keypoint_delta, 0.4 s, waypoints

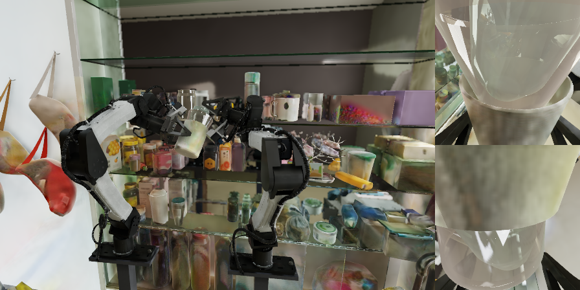R -38 56 873, -92 -26 29, -11 -53 -84, 82. L -112 154 828, 92 38 1, 21 -48 -85, 91. Camera 637, 0 21 98, 100 0 0

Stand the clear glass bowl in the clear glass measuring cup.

R524498498490498483500505488 L499508497504520546489489521
